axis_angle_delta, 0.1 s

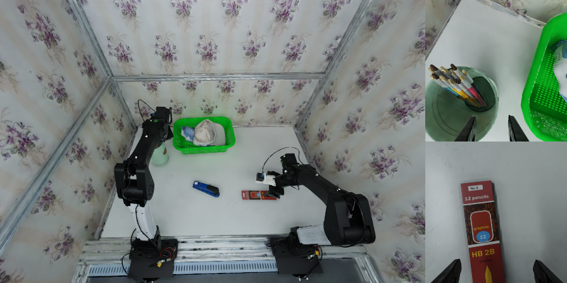R 252 -218 69, 14 46 -88, 98 -16 7, 73. L 485 317 194, 50 26 -83, 45 -89 -1, 32. Camera -122 61 888, 64 -2 -77, -2 -100 1

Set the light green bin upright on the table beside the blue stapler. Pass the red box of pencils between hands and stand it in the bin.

right position: -1.6 0.0 -0.4; rotation: -0.31 0.58 0.75 7.8; gripper: 7.2
left rotation: -0.69 -0.19 -0.70 0.1; gripper: 3.2
